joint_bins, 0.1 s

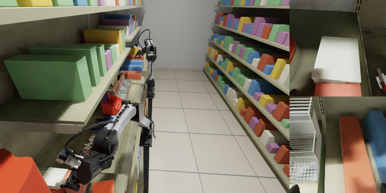R joints -81 90 97 -79 -54 -71, 182 -594 311, 83 -5 -56, -3 -100 3, 93. L joints 73 131 129 -58 56 54, 282 773 223, 87 3 -49, 5 -100 4, 92. Camera -51 1125 804, 7 -86 -51, -100 -8 0

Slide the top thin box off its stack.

128 128 128 128 128 128 255 128 129 129 127 128 128 255
